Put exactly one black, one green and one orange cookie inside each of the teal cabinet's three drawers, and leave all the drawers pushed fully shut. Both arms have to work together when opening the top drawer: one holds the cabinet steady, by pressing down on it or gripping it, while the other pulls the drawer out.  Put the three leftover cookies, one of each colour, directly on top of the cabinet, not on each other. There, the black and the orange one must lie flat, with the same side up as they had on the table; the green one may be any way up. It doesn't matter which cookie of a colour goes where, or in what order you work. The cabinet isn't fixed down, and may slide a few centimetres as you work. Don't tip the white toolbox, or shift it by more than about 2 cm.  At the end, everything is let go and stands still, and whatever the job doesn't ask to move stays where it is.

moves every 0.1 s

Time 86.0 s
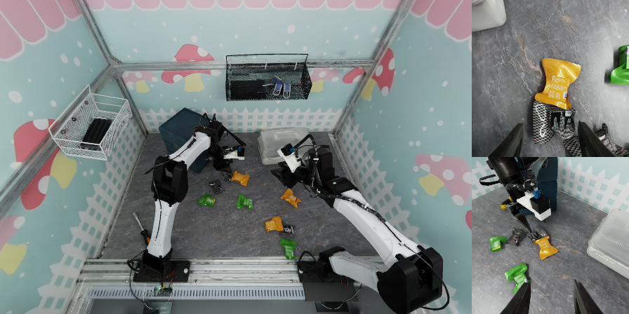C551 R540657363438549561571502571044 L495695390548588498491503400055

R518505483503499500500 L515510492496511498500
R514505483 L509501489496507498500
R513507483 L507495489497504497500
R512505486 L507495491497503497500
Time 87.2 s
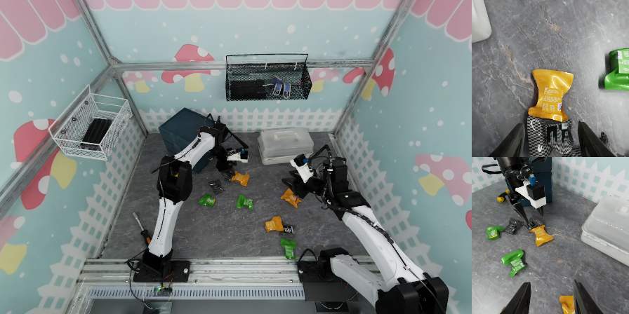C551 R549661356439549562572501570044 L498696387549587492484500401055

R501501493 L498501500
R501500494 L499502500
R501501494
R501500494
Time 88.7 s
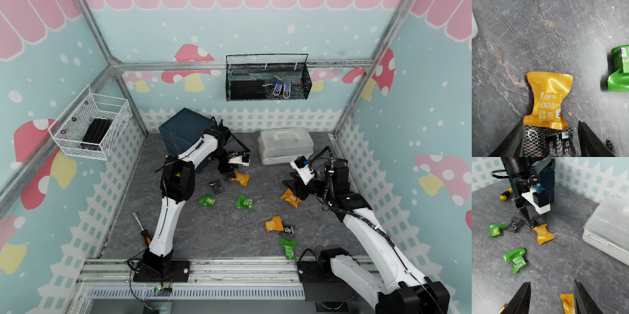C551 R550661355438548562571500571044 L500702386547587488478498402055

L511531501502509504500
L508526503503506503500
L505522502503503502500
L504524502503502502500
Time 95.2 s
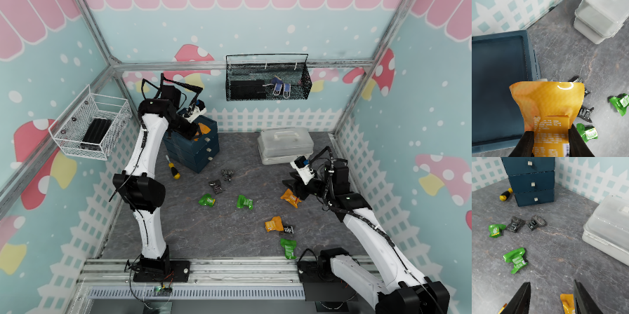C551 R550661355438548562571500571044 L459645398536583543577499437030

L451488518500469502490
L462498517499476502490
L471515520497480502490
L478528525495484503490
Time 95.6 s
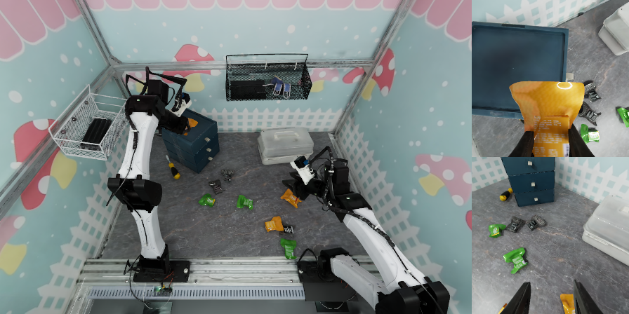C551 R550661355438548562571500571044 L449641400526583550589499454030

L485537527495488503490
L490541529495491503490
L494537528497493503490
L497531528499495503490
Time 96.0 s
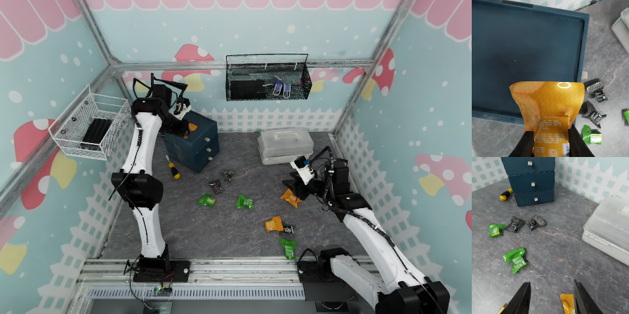C551 R550661355438548562571500571044 L447649403522586545592498460030

L498524525501496503490
L498519521501496503490
L497515518501497502490
L497512517502497502490
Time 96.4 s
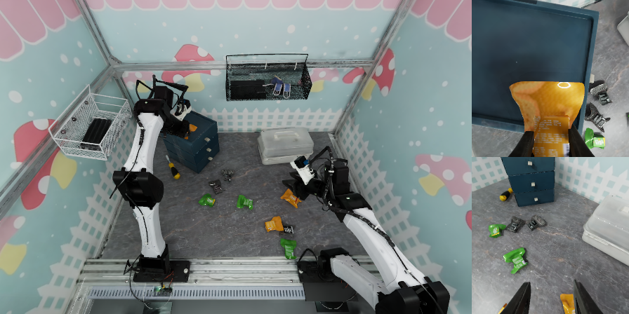C551 R550661355438548562571500571044 L446652404521587545592498461030

L498512517501497502490
L499512517501497502490
L498511514501497502515
L499505510502498501515
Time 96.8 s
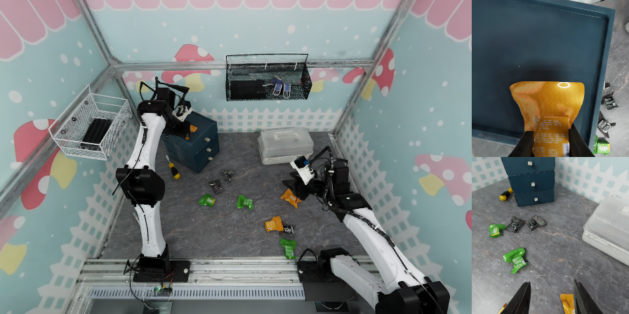C551 R550661355438548562571500571044 L446655408519587545593499463037

L500497505503499501514
L501497501
L501499498
L500500497
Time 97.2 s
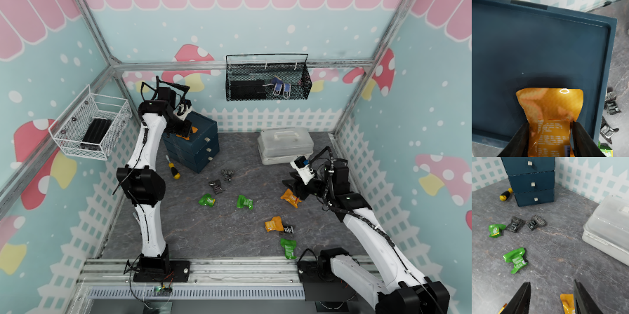C551 R550661355438548562571500571044 L446655409518586547593501464044

L500499497
L497480489502500499500
L494460481504500498500
L507457474505499498507
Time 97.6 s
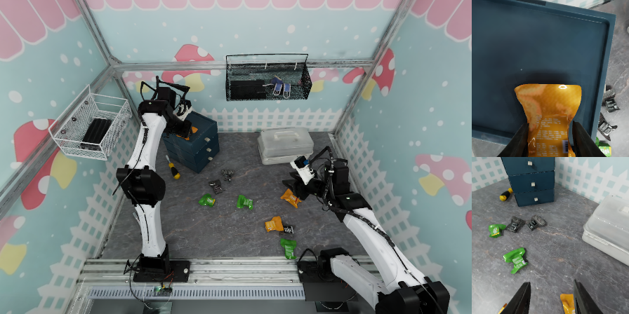C551 R550661355438548562571500571044 L446653408518586548593501464045

L520458470506498498507
L527471469504497498500
L523485479502498498500
L517494489501497499508
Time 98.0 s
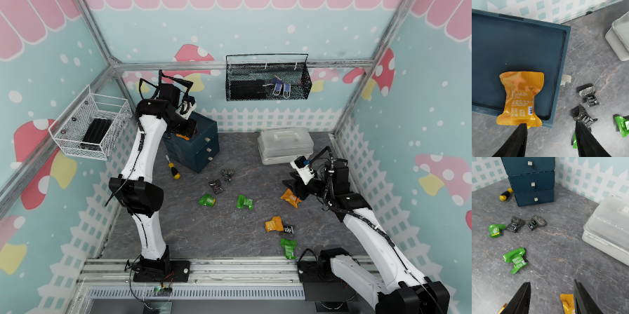C551 R550661355438548562571500571044 L454643399520584551593500463052

L512498494501496499508
L511498494501495500505
L512494493502496500500
L511489494503497499500
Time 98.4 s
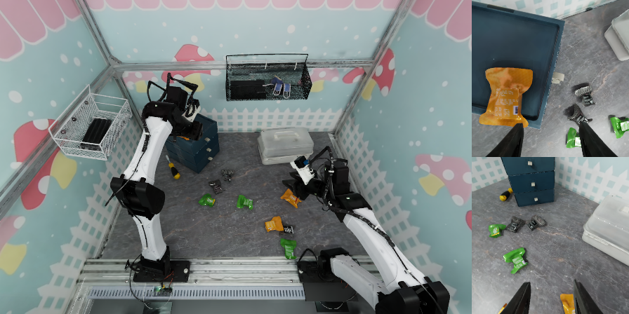C551 R550661355438548562571500571044 L458646397518585550594500466058

L507490495503497499500
L505492495503497500500
L505493495502498500500
L507493495503498500500
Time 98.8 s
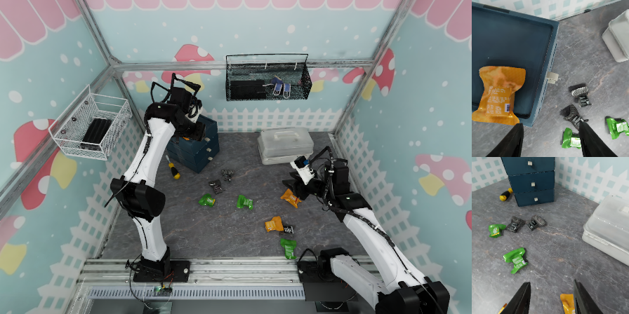C551 R550661355438548562571500571044 L461645396517585551595500468058

L505492496503498500500
L501492497503499500500
L499491498
L498492499
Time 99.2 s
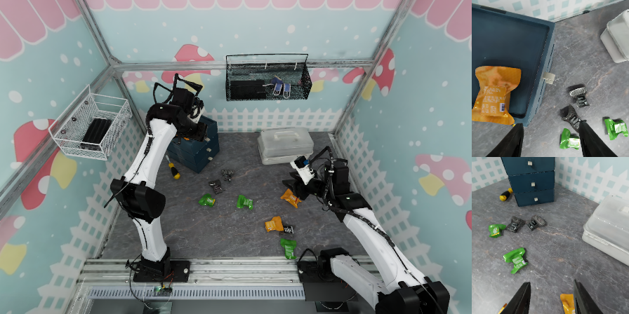C551 R550661355438548562571500571044 L462645395517584551595500468058

L498493499
L498493499
L498494499
L498495499
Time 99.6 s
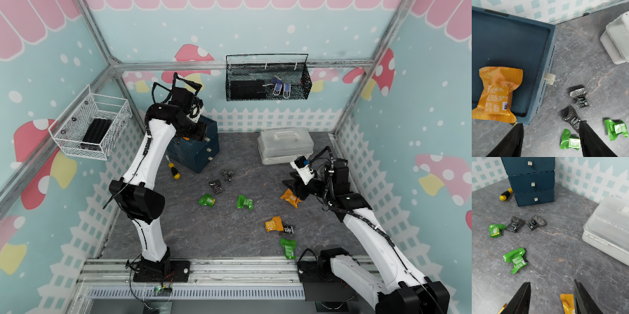C551 R550661355438548562571500571044 L462643395517583553595501469058

L499498500
hold
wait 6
L502504501
L507511503499499500500
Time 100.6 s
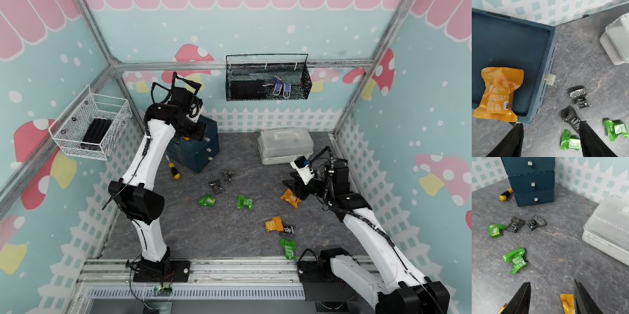C551 R550661355438548562571500571044 L462643395517583553595501469058

L515521505499497500500
L524532505499496500500
L532540505500495499500
L536544504502493499500
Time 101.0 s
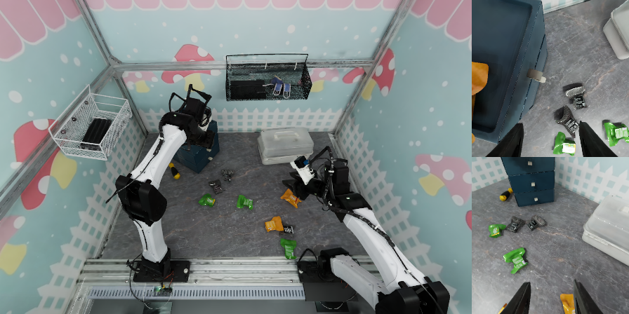C551 R550661355438548562571500571044 L470658394514587548596501470058

L537545501505491498500
L537546498507490498500
L535546493509489497500
L532543490510489497500
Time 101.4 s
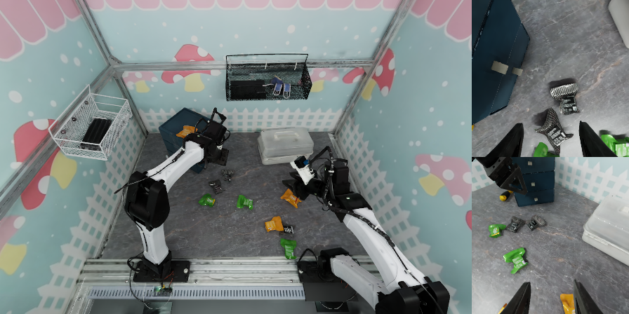C551 R550661355438548562571500571044 L482680388510588547597503475058

L527539488511489496500
L522532487511490496500
L517525489511490495500
L512515493510491495500
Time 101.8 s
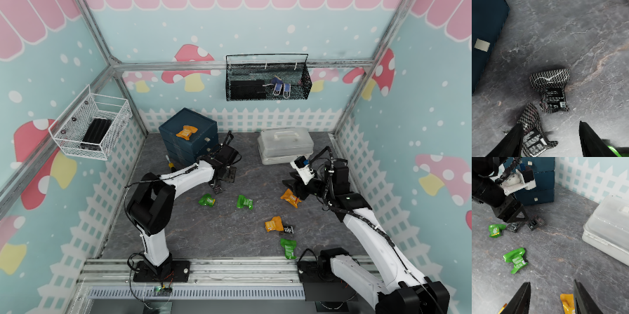C551 R550661355438548562571500571044 L489696380507586550598503481058

L508504499509493496500
L504495504508494496500
L501490506506496497500
L500490505504497498500
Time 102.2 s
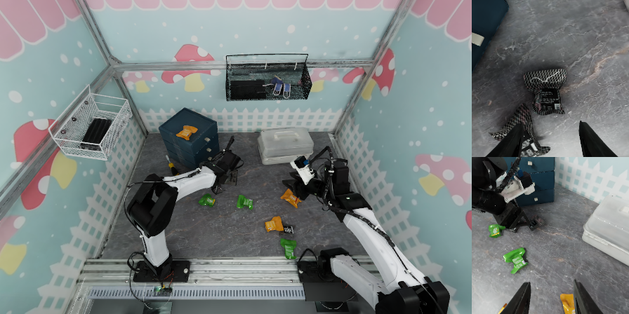C551 R550661355438548562571500571044 L490697379507583555599501485058

L499492503503498500500
L498494502
L499495501
L499495501
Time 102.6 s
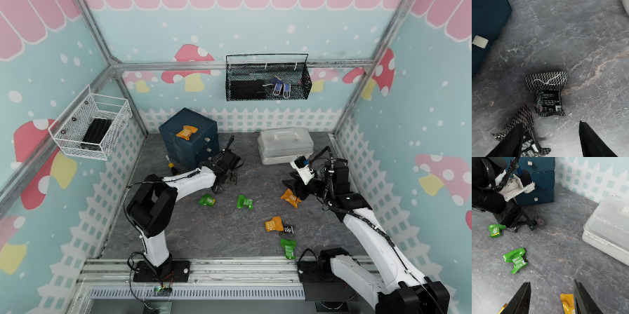C551 R550661355438548562571500571044 L490696380506582556599501487058

L500496500
L500497500
hold
hold
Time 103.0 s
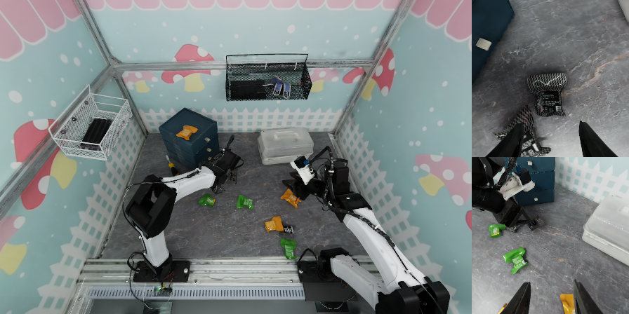C551 R550661355438548562571500571044 L490695380506582557599502487058

hold
L501511505499498500500
L502523509499496500500
L502532514500495500500
L502541516499494500500
L501540515499495500500
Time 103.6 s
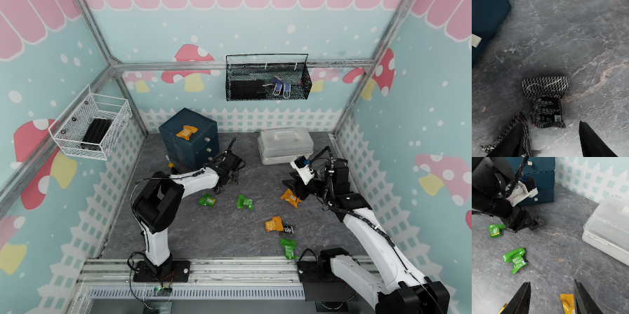C551 R550661355438548562571500571044 L491702383504582557600501491058

L501535513500496500500
L500532513
L499531513
L497527509
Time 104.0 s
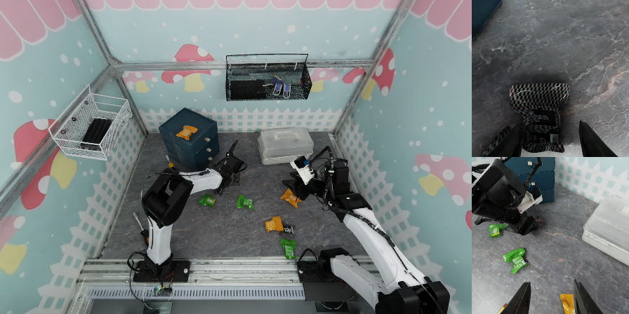C551 R550661355438548562571500571044 L493709386504581558600500493058

L495521505
L495515503
L495514502
L494515501497499502492
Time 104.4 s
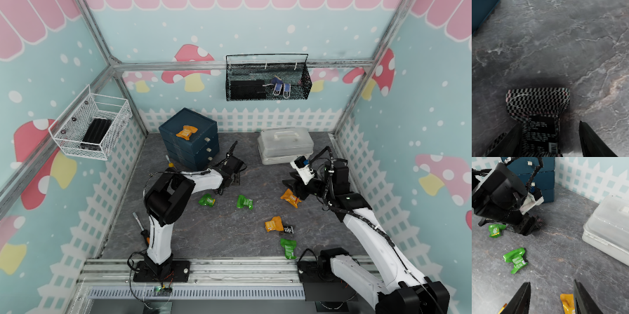C551 R550661355438548562571500571044 L493710387504580559600500493056

L494515500497500502492
L494514499497500502495
L497509499
L499505499
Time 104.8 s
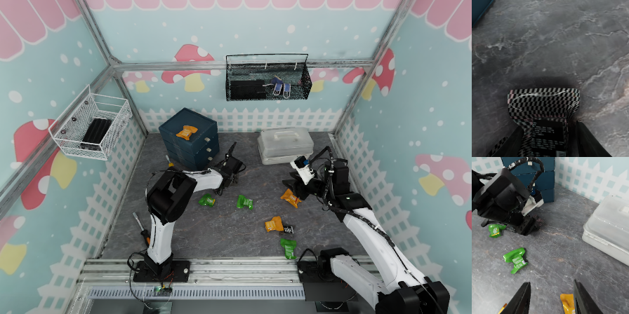C551 R550661355438548562571500571044 L491713387503581558600501494051

L500503498
L500502499499501500492
L500501499499501500492
L501501499499501500495
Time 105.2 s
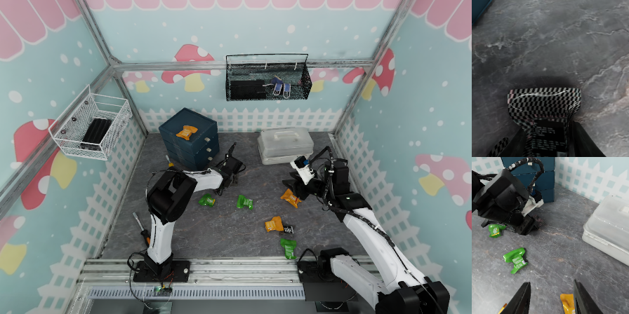C551 R550661355438548562571500571044 L491713387502582558600501494043

hold
hold
hold
L500500499500500500460
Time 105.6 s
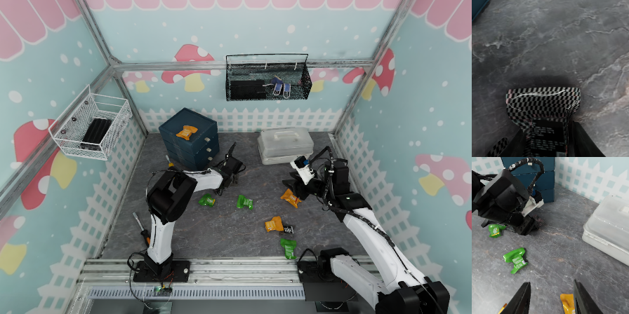C551 R550661355438548562571500571044 L491713387503582557600501494036

L500500499500500500460
L500500499500500500472
L500500499500500500472
L500500499500500500472
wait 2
L499487496
L499474492
L499459488
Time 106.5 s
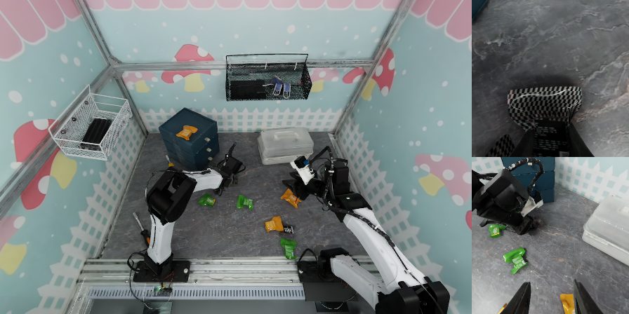C551 R550661355438548562571500571044 L490713386502583556600502493030

L499446486
L502451492503499498490
L504464498503499498490
L503478501503498499490
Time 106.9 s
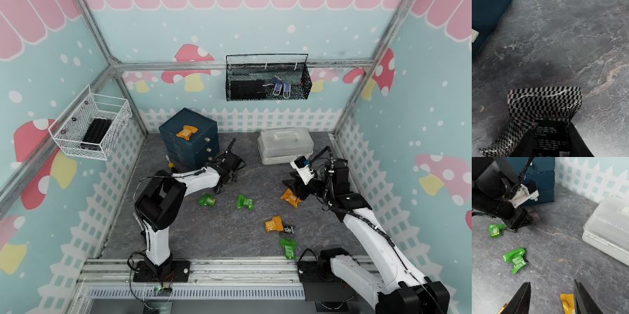C551 R550661355438548562571500571044 L490703383503583555600502492030

L501485502
L502485503503498499490
L503484505504498498490
L503484505504499498490
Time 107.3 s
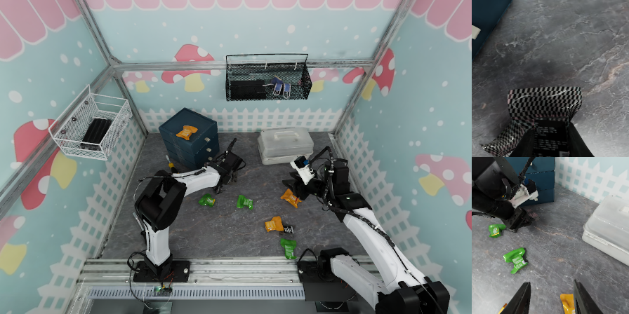C551 R550661355438548562571500571044 L490703382502584555600503493030

L503486505504499498490
L502489503503499499490
L501493502
L500498501
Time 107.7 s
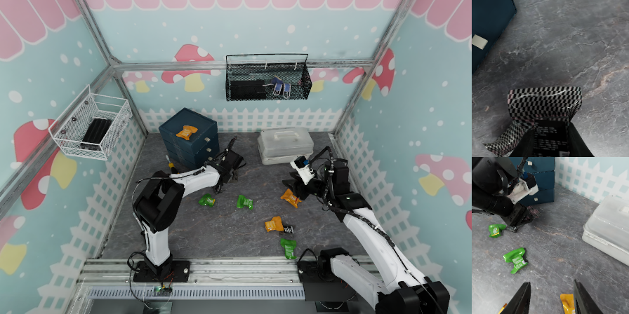C551 R550661355438548562571500571044 L491700383502582558600501494030

hold
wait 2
L494481505501502500490
L488461511502504500490
L485441516504507499490
